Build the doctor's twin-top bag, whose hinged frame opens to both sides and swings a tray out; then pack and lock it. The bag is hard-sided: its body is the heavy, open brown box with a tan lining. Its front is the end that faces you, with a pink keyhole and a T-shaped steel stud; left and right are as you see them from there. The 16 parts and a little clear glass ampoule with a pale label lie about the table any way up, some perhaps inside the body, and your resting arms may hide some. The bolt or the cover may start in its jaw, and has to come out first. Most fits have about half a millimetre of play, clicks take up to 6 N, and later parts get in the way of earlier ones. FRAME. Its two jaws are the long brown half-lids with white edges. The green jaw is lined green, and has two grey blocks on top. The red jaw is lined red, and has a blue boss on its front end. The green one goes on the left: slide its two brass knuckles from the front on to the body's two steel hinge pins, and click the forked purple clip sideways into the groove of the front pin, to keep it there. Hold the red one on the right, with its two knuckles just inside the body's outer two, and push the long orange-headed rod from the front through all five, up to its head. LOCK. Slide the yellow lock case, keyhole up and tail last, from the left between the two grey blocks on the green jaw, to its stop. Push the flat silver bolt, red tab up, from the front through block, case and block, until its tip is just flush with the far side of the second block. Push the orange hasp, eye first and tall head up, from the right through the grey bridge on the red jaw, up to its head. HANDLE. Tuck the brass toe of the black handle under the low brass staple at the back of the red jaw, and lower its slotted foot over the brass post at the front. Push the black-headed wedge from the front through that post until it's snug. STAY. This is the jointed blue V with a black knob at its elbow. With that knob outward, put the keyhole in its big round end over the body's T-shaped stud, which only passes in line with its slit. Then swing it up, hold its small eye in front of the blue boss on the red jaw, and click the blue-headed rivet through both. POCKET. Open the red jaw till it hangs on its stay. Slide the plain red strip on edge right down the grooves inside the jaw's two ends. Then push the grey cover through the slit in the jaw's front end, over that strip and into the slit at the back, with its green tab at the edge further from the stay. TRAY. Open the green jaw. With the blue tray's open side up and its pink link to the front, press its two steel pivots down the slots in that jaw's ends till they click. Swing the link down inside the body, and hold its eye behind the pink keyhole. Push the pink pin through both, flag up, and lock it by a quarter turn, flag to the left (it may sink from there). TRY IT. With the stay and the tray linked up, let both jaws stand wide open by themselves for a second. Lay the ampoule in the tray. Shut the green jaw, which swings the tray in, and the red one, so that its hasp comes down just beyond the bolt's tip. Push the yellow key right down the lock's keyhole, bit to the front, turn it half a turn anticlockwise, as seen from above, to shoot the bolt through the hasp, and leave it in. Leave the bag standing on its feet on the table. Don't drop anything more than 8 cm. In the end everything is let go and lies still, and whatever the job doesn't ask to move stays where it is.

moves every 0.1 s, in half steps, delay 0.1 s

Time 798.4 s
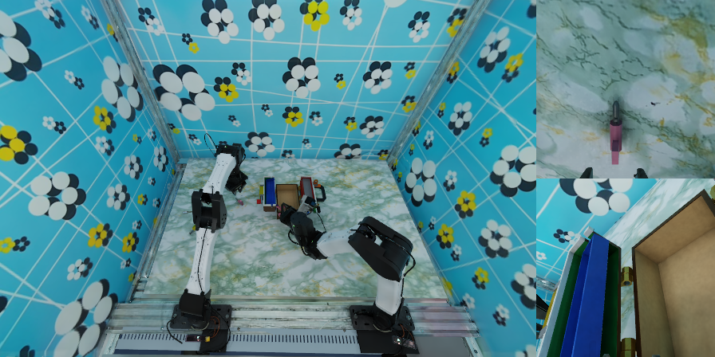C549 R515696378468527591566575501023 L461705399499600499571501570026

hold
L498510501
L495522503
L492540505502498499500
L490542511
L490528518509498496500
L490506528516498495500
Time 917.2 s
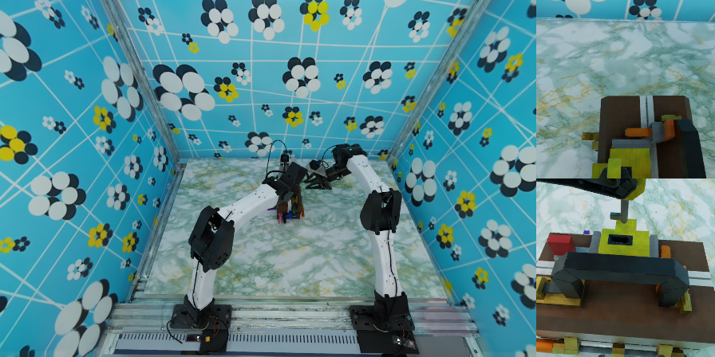C549 R538687396416554494491499600028 L512677394499564577600502500007

R498494497 L511476502508500495494
R498494497 L511478502508500495494
R499494496 L511478502507500493494
R498494497 L511478502507500493494
R498494497 L509478503508500495494
R498494497 L511484502507500493494
R498494497 L510492501507500493494
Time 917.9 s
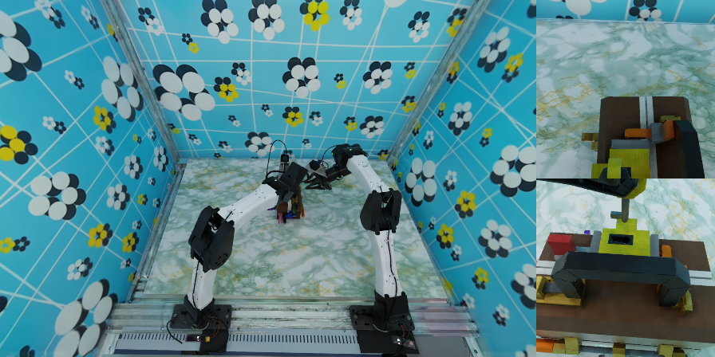C549 R538687396416554493491499600028 L512676395499564577600502500007

R499494496 L507498503506500491494
R499494496 L505498504506500491494
R498494497 L507492507506500491494
R498494497 L511488505508500490494
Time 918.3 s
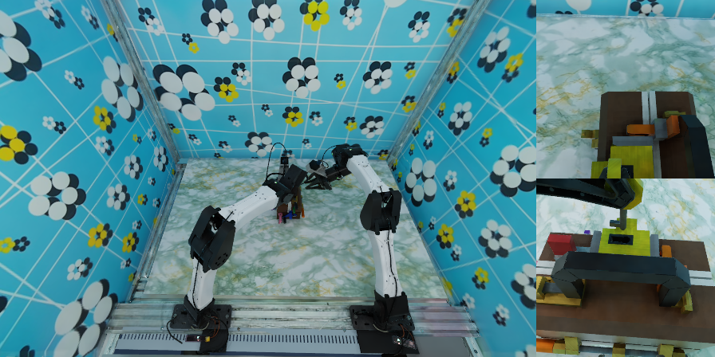C549 R538687396416554493491499600028 L511679394499564577600502500007

R498494497 L511490505506500491494
R498494497 L511494505506500491494
R498494497 L511494505506500491494
R498494497 L511494505506502491494
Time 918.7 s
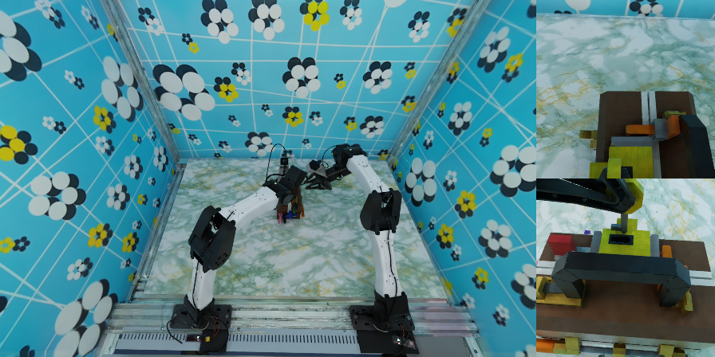C549 R538687396416554493491499600028 L512680394499564577600501500007

R498494497 L509492503504502492494
R499494498 L509490503503502493494
R499494498 L508492502503502493494
R499496498 L508490502503502493494
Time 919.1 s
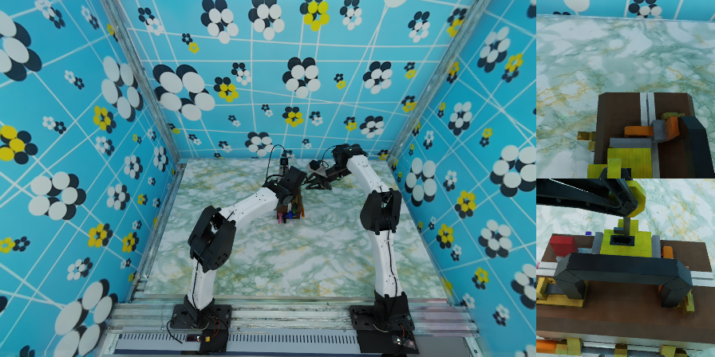C549 R538687396416554493491500600028 L512680394500563578600500500007

R499496498 L508492502503502493494
R499496498 L508492502503502493494
R499496498 L508490502503502493494
R500496500 L508492502503502493494
R499496498 L508492502503502493494
R499496498 L508492502503502493494
R499496498 L508492502
R499496498 L508492502
R499496498 L508492502
R499496498 L506492501
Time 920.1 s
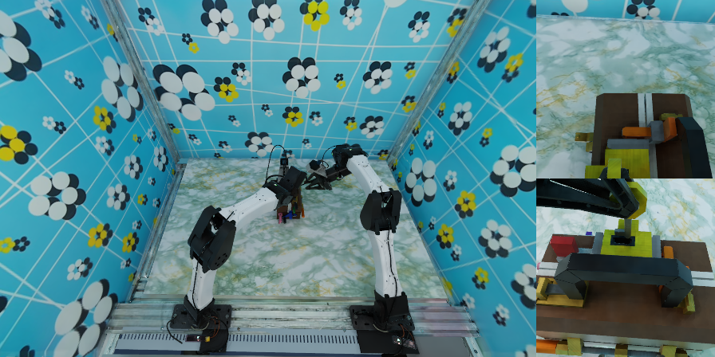C549 R538687396416553493491500600028 L513680395501563578600499499007

R500496500 L503492501
R500494500 L503492501
R500494500 L501490502
R500494500 L501490502
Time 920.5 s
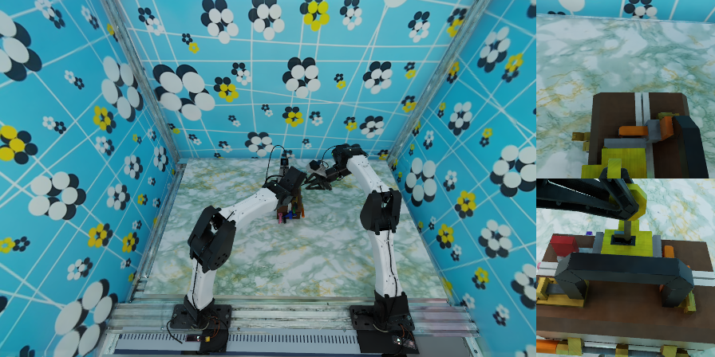C549 R538687396416553493491500600028 L513680394502563578600499499007

R500494500 L501490502
R500494500 L501490502
R500494500 L501490502
R500494500 L501490502
R500494500 L501490502
R500494500 L501490502
R500494500 L501492502
R500494500 L501496502
R500494500
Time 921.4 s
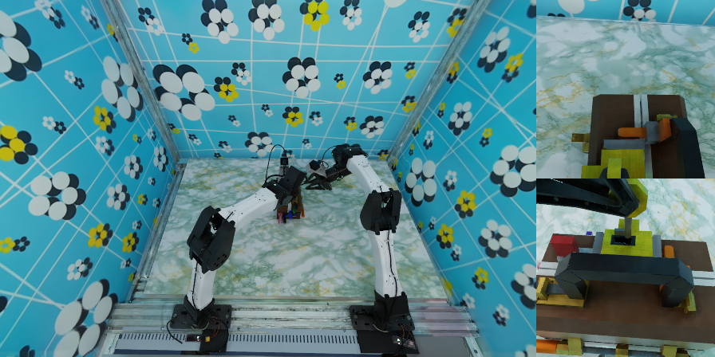C549 R538687396416553493491500600028 L513679395502562578600498499007

R500494500
R500494500
R500494500 L504502499
R500494500 L508508497
R500494500 L506510498
R500496500 L502514499
R500496500 L502520499
R500494500 L501524497
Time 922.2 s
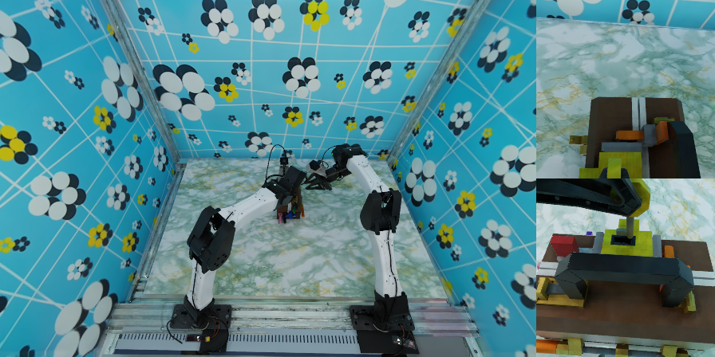C549 R538687395416553493491500600028 L513679395503561579600496500007

R500496500 L501526497
R500496500 L502528499
R500494500 L502526499
R500496500 L502522499
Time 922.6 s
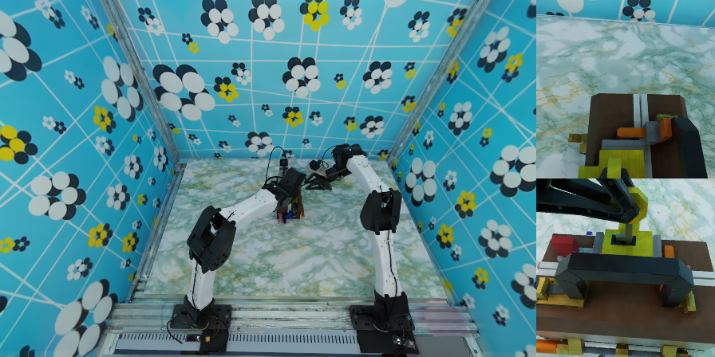C549 R538687395416553493491500600028 L513681395503561579600496500007

R500496500 L502520499
R500496500 L502520499
R500496500 L502520499
R500496500 L502520499
R500496500 L502520499
R500496500 L502520499
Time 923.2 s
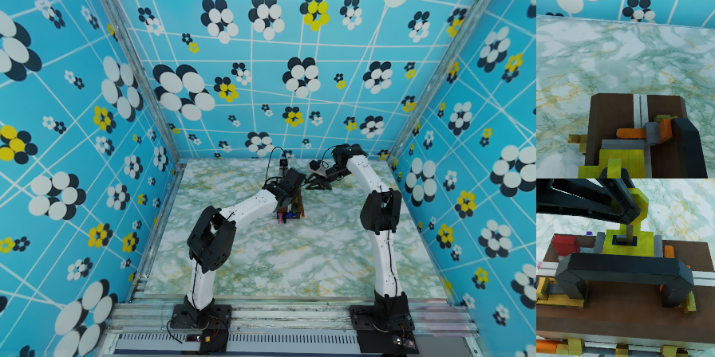C549 R538687395416553493491500600028 L513681395503561579600496500007

R500496500 L502520499
R500496500 L502518499
R500496500 L502518499
L502518499
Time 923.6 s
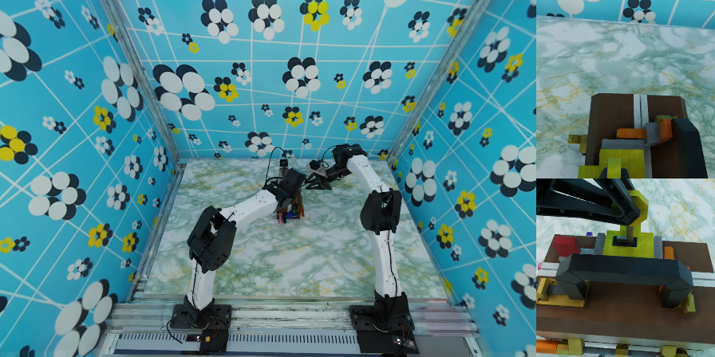C549 R538686395416553493491500600028 L513681395502561579600496500007

L502518499
L502518499
L502518499
L502518499
L502518499
L502516499
L502510499
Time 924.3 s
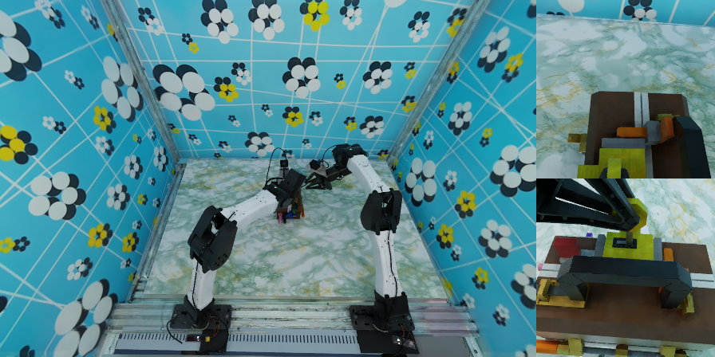C549 R538686395416553493491499600028 L513683395502561579600497500007

L502494499
L499494498
L499494498
L499494498
L499494498
L499494498
L499494498
L497508495497502502494
L496518493493502504494
L495526492492502505494
L493532490490502507494
L493532490490502507494
L493532490490502507494
L493532490490502507494
L493532490490502507494
L495516496495500503494
L497504499498500501494
L497504499
L497504499
L497504499
L499504498
L499504498
L499504498
L499504498
L501504497
L501504497
L499504498
L499504498
L499504498
hold
L499504498
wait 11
L500502500500496500494
L500500500500494500494
L500500500500486500494
L500500500500480500494
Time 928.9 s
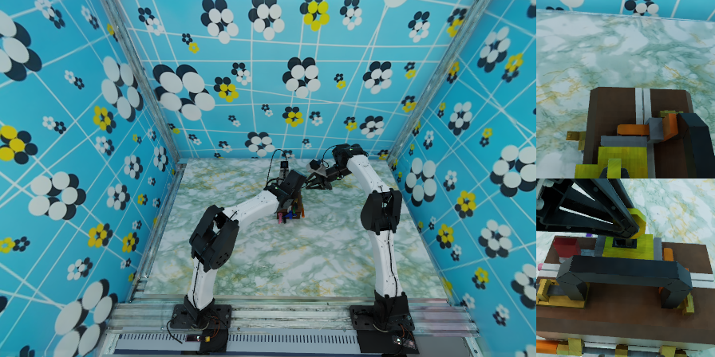C549 R538686395416553493491499600028 L513684395501562578600498501007

L498500501500476500494
L498500501502476499494
L498500501502478499494
L497500499502480499494
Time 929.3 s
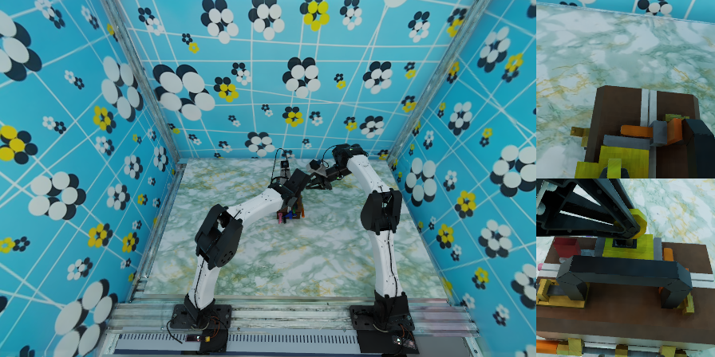C549 R538686395416553493491499600028 L513684395493563577600498510007

L498500501503486498494
L498500501503490498494
L500500500503494501514
L500500500503494501512
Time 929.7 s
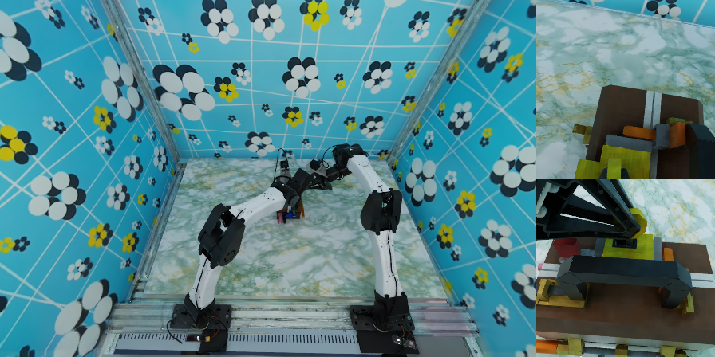C549 R538686395416553493491499600028 L513684395490563577599497515008

L501498502503496501510
L505482508509496496500
L507476510511496495500
L507476510511496495500
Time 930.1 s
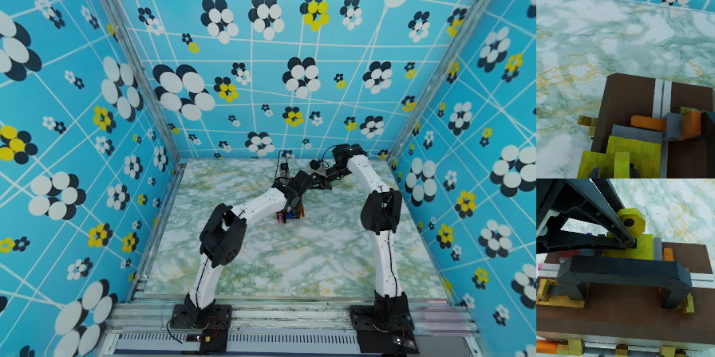C549 R538686395416553493491499600028 L512687394488565575599501515018

L507476510511496495500
L507476510511496495500
L507476510511496495500
L507476510511496495500
L505478508511496495500
L503478512508496495500
L502480511508498495500
L501482509507498496500
